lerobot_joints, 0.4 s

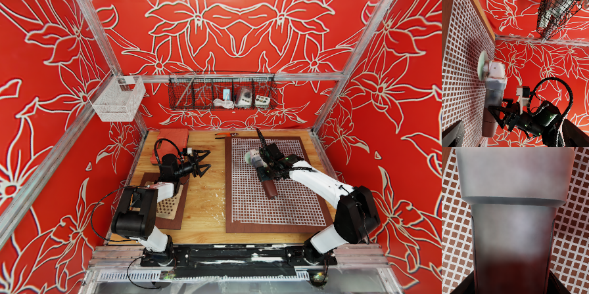R joints 29 89 67 -45 5 14, 325 -143 118, 40 11 -91, 23 -97 -2, 55. L joints -6 90 35 48 55 -88, 364 129 192, 49 -87 -7, 8 -3 100, 94. Camera -136 63 872, 65 1 -76, 0 -100 -1
{"right_j1.pos": 29.2, "right_j2.pos": 88.9, "right_j3.pos": 67.2, "right_j4.pos": -44.6, "right_j5.pos": 4.9, "right_j6.pos": 13.8, "right_grip.pos": 57, "left_j1.pos": -6.1, "left_j2.pos": 89.9, "left_j3.pos": 35.1, "left_j4.pos": 48.2, "left_j5.pos": 55.1, "left_j6.pos": -87.9, "left_grip.pos": 97}

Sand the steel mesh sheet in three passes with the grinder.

{"right_j1.pos": 14.9, "right_j2.pos": 86.6, "right_j3.pos": 68.6, "right_j4.pos": -40.1, "right_j5.pos": 7.5, "right_j6.pos": 0.3, "right_grip.pos": 14, "left_j1.pos": -6.1, "left_j2.pos": 89.9, "left_j3.pos": 35.1, "left_j4.pos": 48.2, "left_j5.pos": 55.1, "left_j6.pos": -87.9, "left_grip.pos": 98}
